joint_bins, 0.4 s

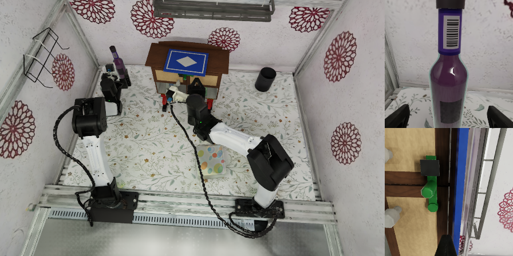R joints 46 104 69 31 45 -88, 434 -16 277, 100 2 -1, 1 1 100, 0. L joints 9 136 74 57 1 1, 611 392 104, 99 12 -7, 12 -99 0, 83. Camera -122 -21 935, 46 1 -89, 5 -100 1

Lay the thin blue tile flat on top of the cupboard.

143 156 169 116 158 130 0 128 128 128 128 128 128 230
